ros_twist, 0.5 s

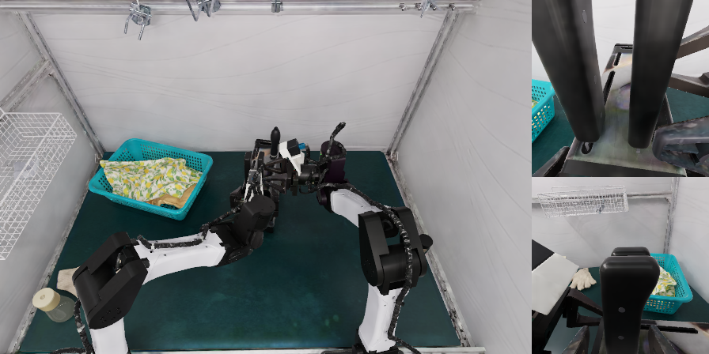R 417 -55 256, 7 100 -2, 100 -8 -5, 48. L 403 -31 200, 97 -6 -25, -7 -100 -1, 86. Camera -127 -46 878, 65 -1 -76, -2 -100 1

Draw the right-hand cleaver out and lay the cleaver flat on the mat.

right_twist: {linear: {x: 0.004, y: 0.017, z: 0.000}, angular: {x: 0.00, y: 0.00, z: 0.00}}
right_gripper: {position: 0.049}
left_twist: {linear: {x: 0.000, y: 0.000, z: 0.000}, angular: {x: 0.00, y: 0.00, z: 0.01}}
left_gripper: {position: 0.080}
